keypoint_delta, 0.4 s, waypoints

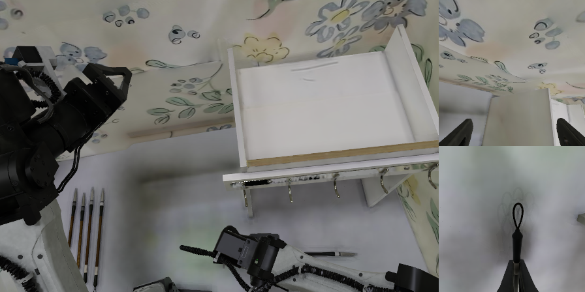R 2 840 85, 0 98 20, 2 -20 98, 6. L -233 426 300, 27 51 82, 75 -65 15, 88. Camera 881, -12 91 41, 99 13 0

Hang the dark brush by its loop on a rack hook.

R508442464441451611450438592 L500500500503497501496503499
